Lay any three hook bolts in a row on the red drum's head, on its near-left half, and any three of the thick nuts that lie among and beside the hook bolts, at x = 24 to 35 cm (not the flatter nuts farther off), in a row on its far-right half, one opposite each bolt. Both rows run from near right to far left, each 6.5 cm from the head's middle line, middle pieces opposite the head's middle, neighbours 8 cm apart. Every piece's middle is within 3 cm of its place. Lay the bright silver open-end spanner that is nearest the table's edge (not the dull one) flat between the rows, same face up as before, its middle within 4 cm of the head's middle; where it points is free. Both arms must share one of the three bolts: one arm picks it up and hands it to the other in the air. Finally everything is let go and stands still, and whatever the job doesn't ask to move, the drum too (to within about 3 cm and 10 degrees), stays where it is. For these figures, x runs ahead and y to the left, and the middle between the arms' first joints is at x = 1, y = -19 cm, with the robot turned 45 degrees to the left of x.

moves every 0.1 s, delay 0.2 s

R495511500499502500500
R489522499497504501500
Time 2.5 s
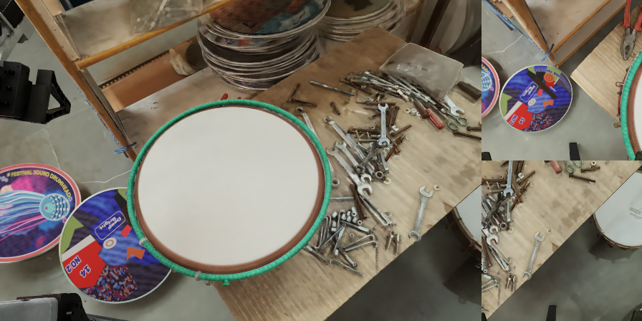C557 R590589306509588547599499484092 L415589332507588547598501482092

R484531499496506501500
R483533498497508501500
R485530497498509500500
R486531496498510500460
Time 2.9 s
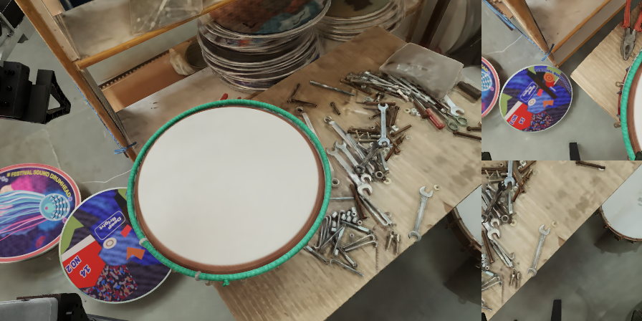C557 R585598307507590543598501482092 L415589332507588547598501482092

R485532497498510500460
R486530498497510500460
R486531498497510500477
R486532499498510500489
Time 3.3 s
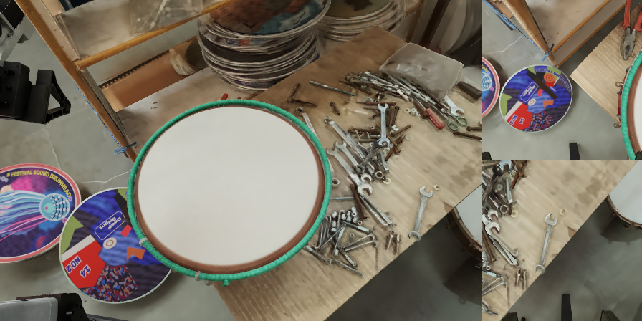C557 R578612306509593537597501475042 L415589332507588547598501482092

R486531498498510500500
R486531498498510500500
R487533500498510500500
R488533500497510500500
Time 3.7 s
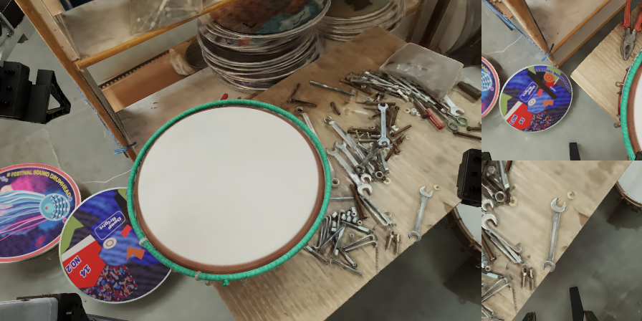C557 R573622305510594533595501469031 L415589332507588547598501482092

R492534501496509500500
R495531503497509500500
R497527503497508500500
R498523503497506499500
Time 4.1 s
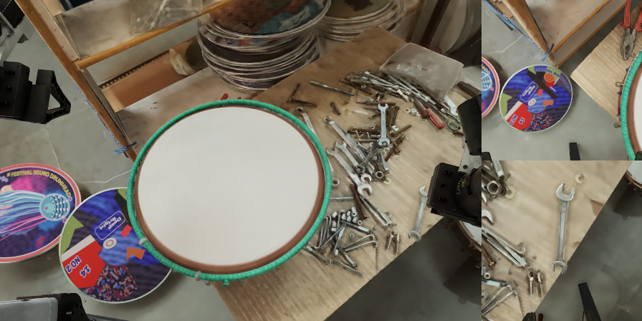C557 R569633306511595528592501461031 L415589332507588547598501482092

R498519503498505499500
R499515503499503499500
R501512503
R501511503
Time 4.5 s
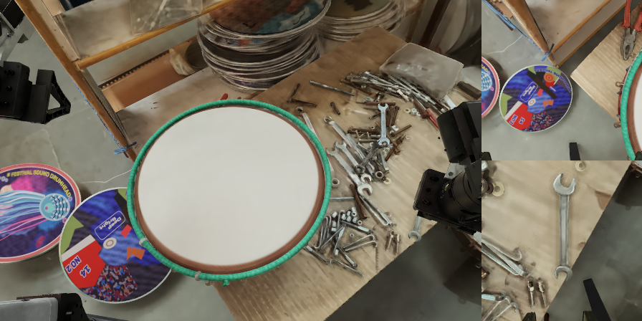C557 R568641306511596525590501456031 L415589332507588547598501482092

R502511503
R502511502
R503510503
R503508502
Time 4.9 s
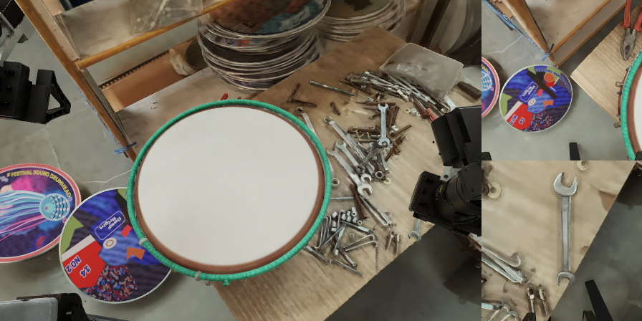C557 R568644307511596525589501455031 L415589332507588547598501482092

R503505502
R502503501
R502502501
R502502501
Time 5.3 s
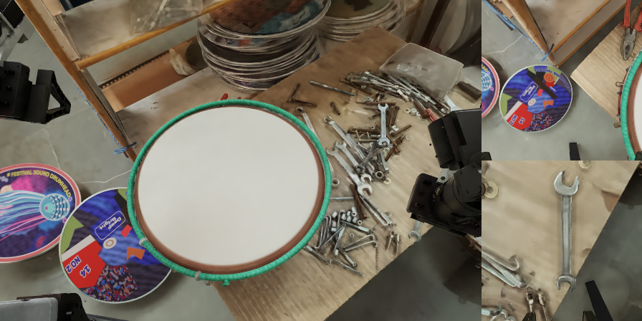C557 R568646307511596524589501455031 L415589332507588547598501482092

R502502501
R502502501
R502501501
hold
hold
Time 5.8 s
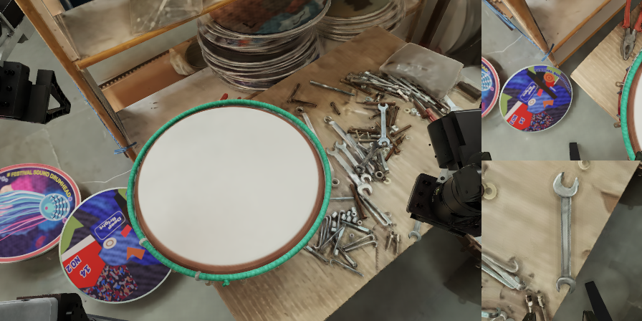C557 R568646308512596524589500455031 L415589332507588547598501482092

hold
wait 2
R504511507
R509521515
R511530514
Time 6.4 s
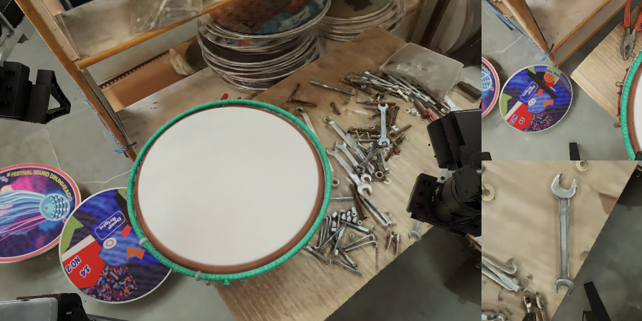C557 R569646308513596525589500455031 L415589332507588547598501482092

R510530510
R507526507
R505521507
R503517505
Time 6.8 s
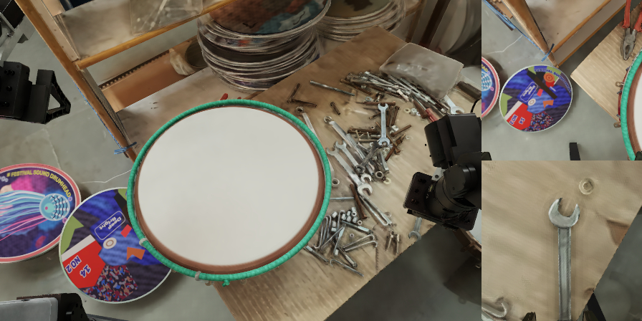C557 R572655314514596525589499454031 L415589332507588547598501482092

R502512503
R501510502
R500509502
R500510501
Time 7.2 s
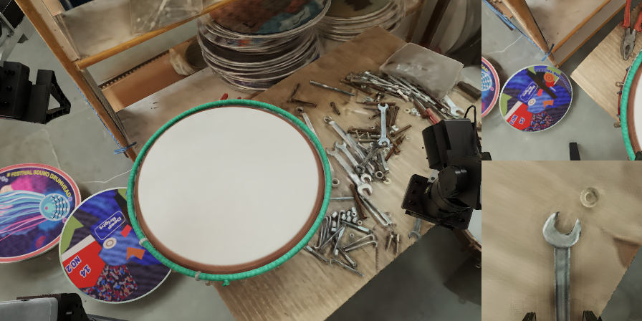C557 R574661316514596525589498455031 L415589332507588547598501482092

R499510500
R500510500
R499509500
R499506500
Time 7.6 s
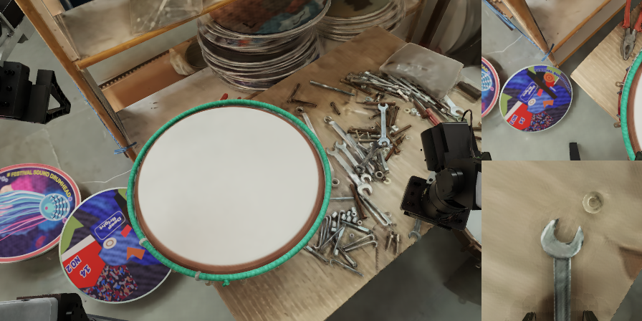C557 R574664317514596525589498455031 L415589332507588547598501482092

R499505498
R499505497
R499505497
R499505497
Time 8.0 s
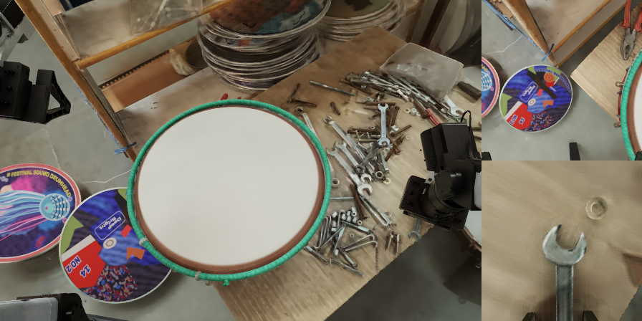C557 R574664318514595526589499455031 L415589332507588547598501482092

R499505497
R499505497
R499505497
R499505497498500502469
R499505497498500502469
R500505496498500501491
R500505496498500501491
R500505496498500501491
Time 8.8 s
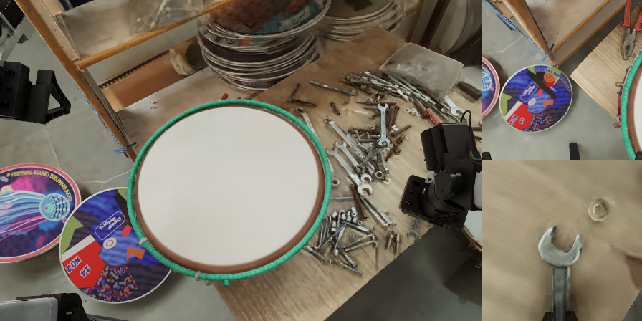C557 R574664318514595527590499455010 L415589332507588547598501482092

R500505496
R500505496
R500505496
R500505496
R500505496
R500505496
R500505496
R500505496
R499485501504500501491
R499466507510500501491
R498453510511497501491
R497444515511495501491
R489438513508490501491
R482430514507486501491
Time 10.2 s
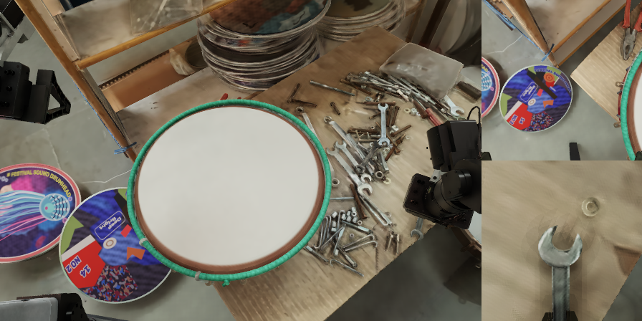C557 R574659316513595528590501456010 L415589332507588547598501482092

R472427512507484501491
R463430512507482501491
R453437511506482501491
R449441510505483501491
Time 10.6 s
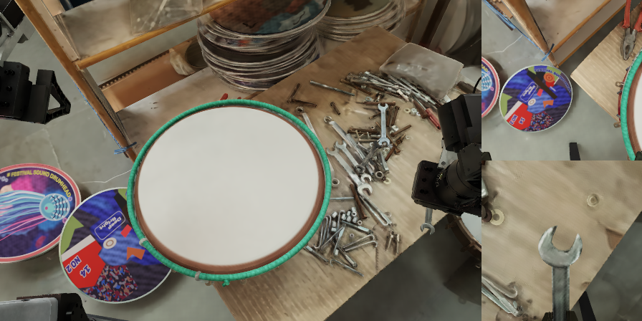C557 R569643315509596525595499469010 L415589332507588547598501482092

R444442511506484502491
R442445511507486502491
R446454510506489502491
R451461509506492502491
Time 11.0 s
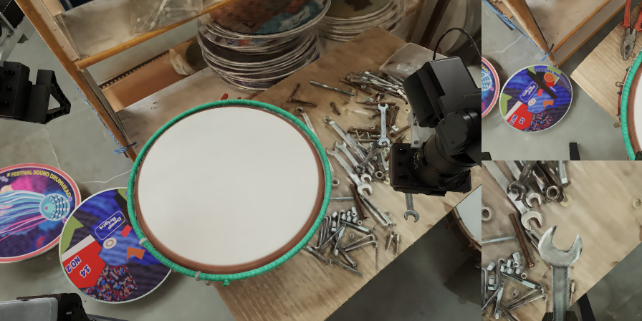C557 R554630316505597525599499487010 L415589332507588547598501482092

R455465508506493502491
R456469506506493502491
R455470506506493502491
R454471505506494502491
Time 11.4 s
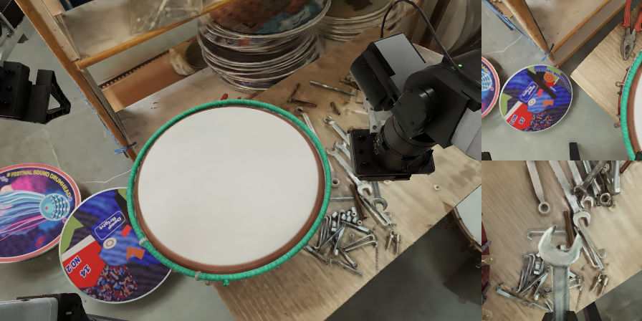C557 R539622317501597525600499500010 L415589332507588547598501482092

R453474505505494502491
R453476504505494502491
R453478504505493502491
R453481504506493502491
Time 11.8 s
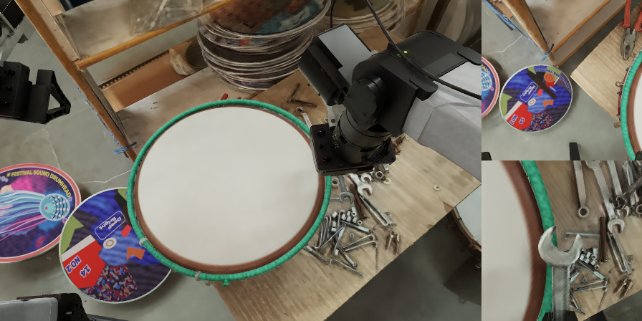C557 R524619319498597525600499510010 L415589332507588547598501482092

R453483503506493502491
R453485502505493502491
R453488502505493502491
R453491502505492503491
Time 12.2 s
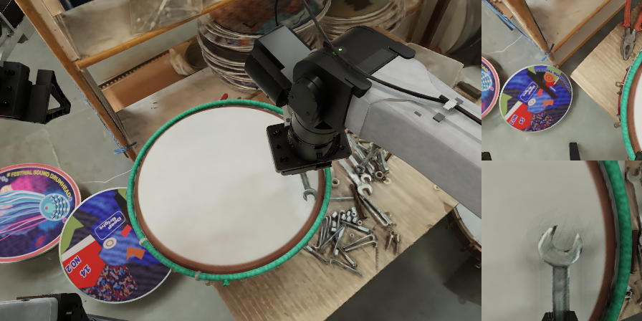C557 R508618320496597525598499521010 L415589332507588547598501482092

R453493501504492503491
R457495500504491503491
R462496500504492503491
R468496499504492503491
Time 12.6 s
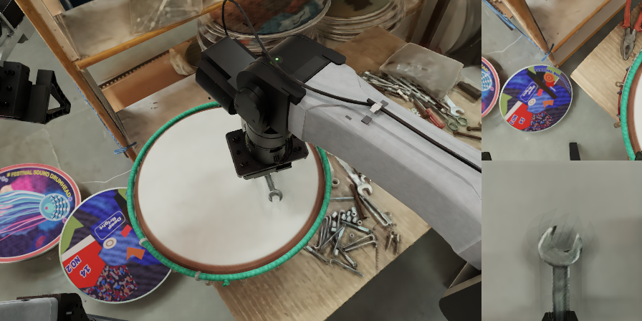C557 R495621321494597525596499528010 L415589332507588547598501482092

R471493501504492504491
R474491501505493504491
R475488501505494505491
R479488500505494505491
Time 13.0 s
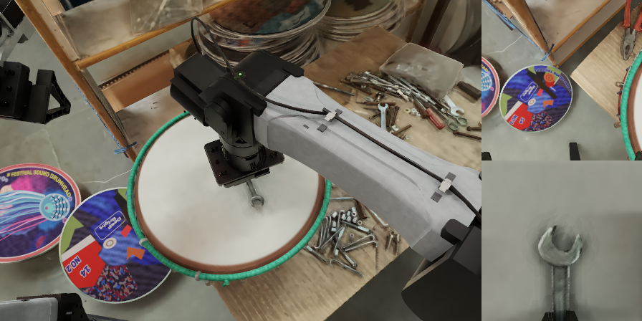C557 R488626321494597523594497534010 L415589332507588547598501482092

R481491499504494504491
R484493499503494504491
R484495498503494504491
R484498497502494503491
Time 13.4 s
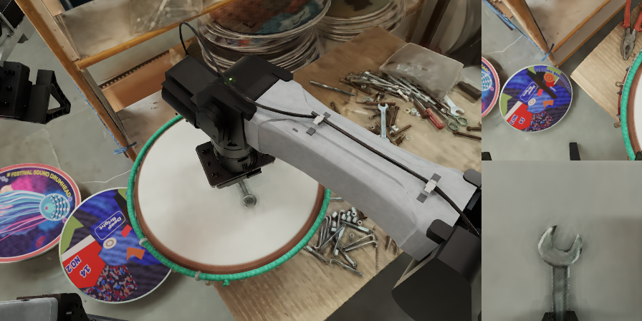C557 R485626321492597525592498538010 L415589332507588547598501482092

R488499495501495502491
R490498494501496502491
R491497494501496502491
R492497493500497501491
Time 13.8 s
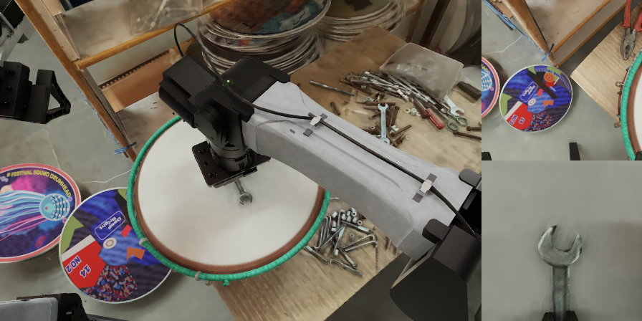C557 R483626323490596526591499541010 L415589332507588547598501482092

R493497492500497501491
R493497492
R494497493
R496497495
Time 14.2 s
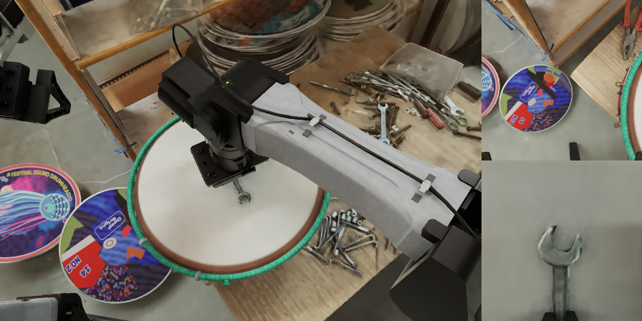C557 R482627323489596527591499542010 L415589332507588547598501482092

R498497497
R499497498
R500497498
R500497499
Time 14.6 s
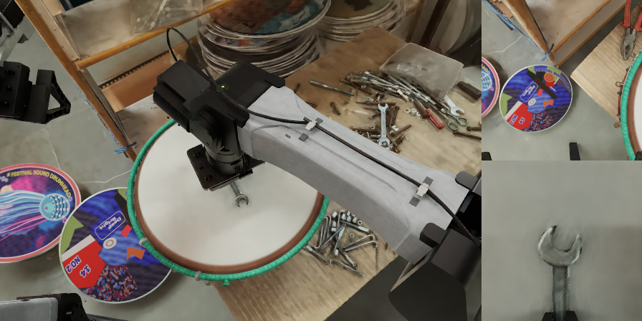C557 R481627322489596527590498543010 L415589332507588547598501482092

R500497499
R500497499
R500497499
R500497499
R500497499
R500498500
R501498500
R501498501
R501498501
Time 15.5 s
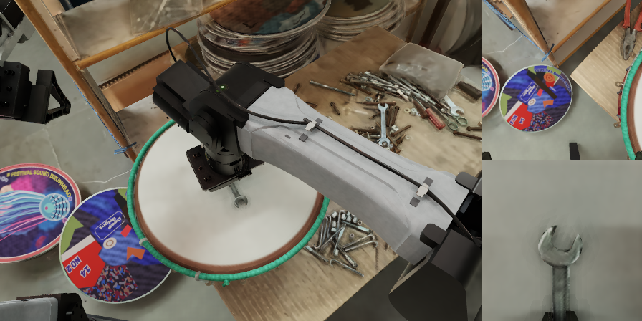C557 R481627321488596526590500544010 L415589332507588547598501482092

R501498501
R501498501
R501498501
R501498501
R500498501
R500498501500500500521
R500498501500500500521
R500498501500500500515
R499498502
R499498502
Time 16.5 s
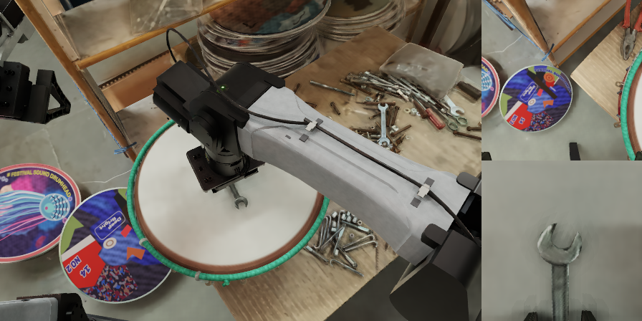C557 R481627321488596526590499544029 L415589332507588547598501482092

R499498502
R500476501505501505500
R502456500508501509500
R512452493508500509500
R521458486507499507500
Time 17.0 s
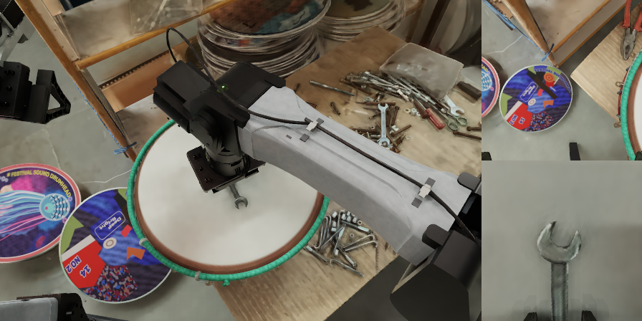C557 R481625320487596526590500544030 L415589332507588547598501482092

R531480479503498503500
R535502478
R537513477499498497500
R525513485499499498500
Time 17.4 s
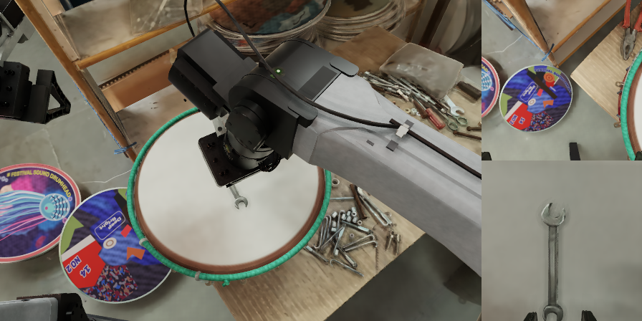C557 R487610315478592534589504546030 L415589332507588547598501482092

R526510486499499498500
R530511484
R538514480499499498500
R527510487
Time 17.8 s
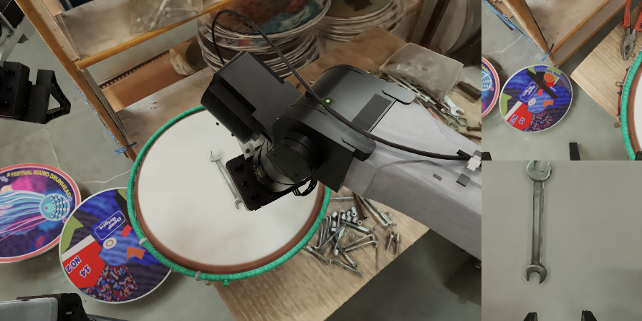C557 R496612307479592533588503548030 L415589332507588547598501482092

R527510487
R530514485499500498500
R538517480498500497500
R527512487
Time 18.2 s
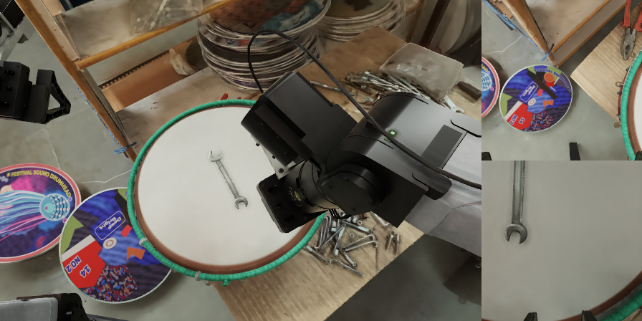C557 R507613299479592533587502550030 L415589332507588547598501482092

R527513486500499499500
R530517483
R535519480
R526514486500500499500
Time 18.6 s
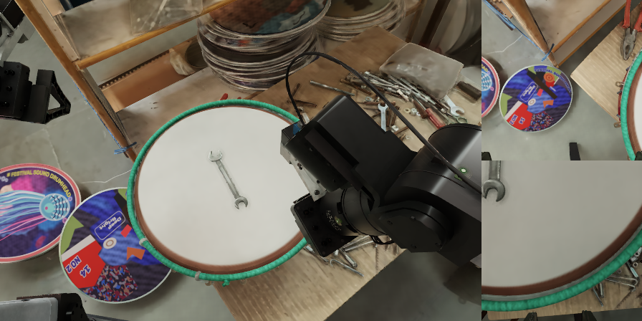C557 R515614294478592534586502551030 L415589332507588547598501482092

R522516488
R520520490499500497500
R519521491499500497500
R516518493
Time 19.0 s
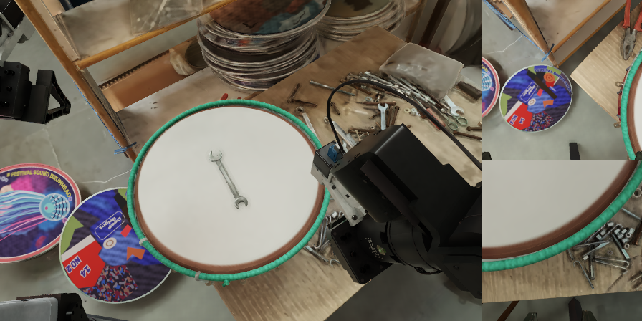C557 R523616288477591535586502552030 L415589332507588547598501482092

R514516495
R512515496
R510515497
R509515497
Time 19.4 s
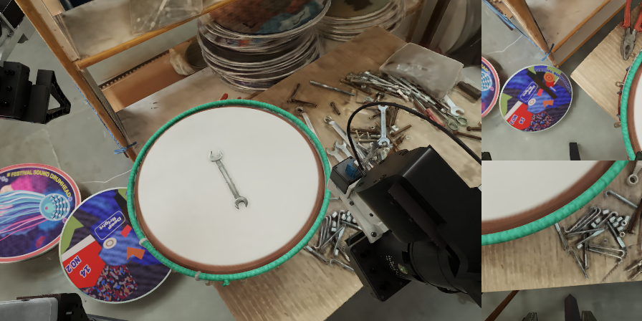C557 R528618285477591536585501552030 L415589332507588547598501482092

R509515497
R509515497498500498500
R508514498
R505513499
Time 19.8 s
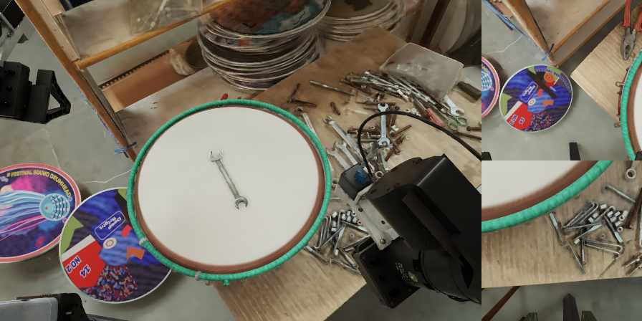C557 R530619284477590536585500552030 L415589332507588547598501482092

R503512500498501498500
R503513500498501498500
R503512500498502498500
R503512501498502498500
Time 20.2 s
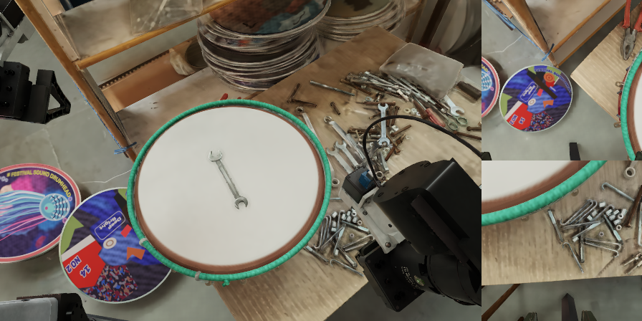C557 R531619283477590537585500553030 L415589332507588547598501482092

R502509501
R501506502
R501504502
R501502501
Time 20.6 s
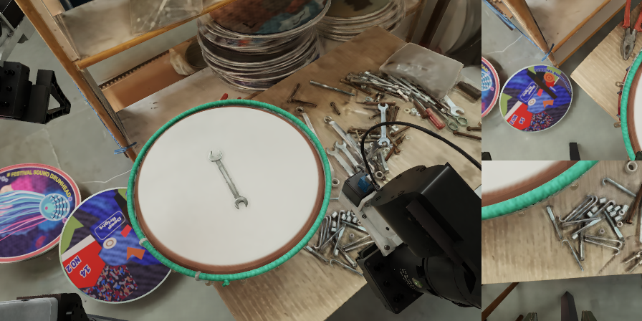C557 R531622283478591535585500553030 L415589332507588547598501482092

hold
hold
hold
R507507500500495500500 L511500492500497496500
